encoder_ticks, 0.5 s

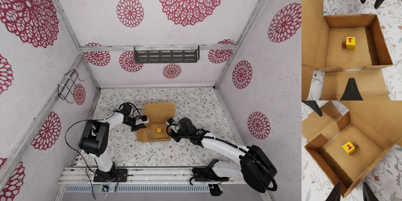R joints 37 72 35 -12 -11 -4, 241 -79 91, 41 54 -73, 75 -66 -7, 35. L joints -14 101 57 -32 48 70, 290 101 76, -2 -76 -65, -100 3 0, 0. Camera -126 41 891, 63 1 -78, -1 -100 -2
2474,2864,2441,1912,1919,1997,35,1892,3194,2699,1685,2594,2849,0

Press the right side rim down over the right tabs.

2388,2901,2450,1913,1652,1705,36,1891,3197,2698,1685,2594,2847,0
